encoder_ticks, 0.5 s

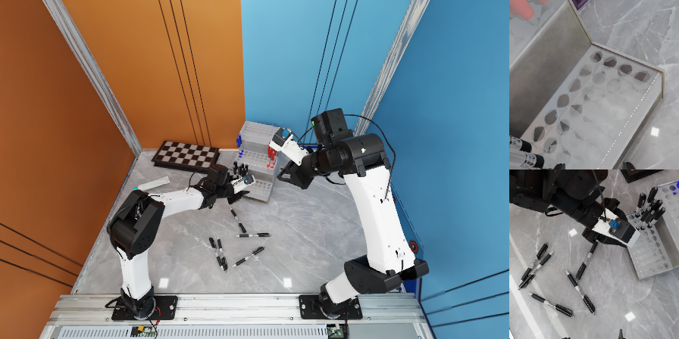R joints 19 87 125 -91 -24 -28, 264 -138 397, 36 56 -74, 83 -56 -3, 27. L joints -32 111 70 7 19 37, 421 -19 106, 47 -67 -57, -88 -33 -34, 33. Camera -126 -55 878, 65 0 -76, 0 -100 0
2265,3042,3468,1013,1770,1724,27,1685,3310,2844,2126,2264,2474,33

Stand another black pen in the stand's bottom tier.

2265,3042,3468,1013,1770,1724,28,1553,3382,3154,1448,2062,3006,34
